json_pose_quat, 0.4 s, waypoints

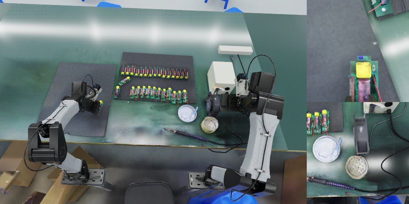R 273 -354 316, 49 -1 -87, -1 -100 0, 92. L 360 296 79, 41 -15 -90, -33 -95 1, 19. Camera -111 -15 981, 49 0 -87, 3 -100 2
{"right": {"position": [0.273, -0.354, 0.316], "rotation": [0.002, 0.968, -0.006, 0.251], "gripper": 0.092}, "left": {"position": [0.360, 0.296, 0.079], "rotation": [0.043, 0.961, -0.160, 0.223], "gripper": 0.019}}

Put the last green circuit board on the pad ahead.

{"left": {"position": [0.474, 0.189, 0.085], "rotation": [0.011, 0.973, -0.032, 0.229], "gripper": 0.000}}
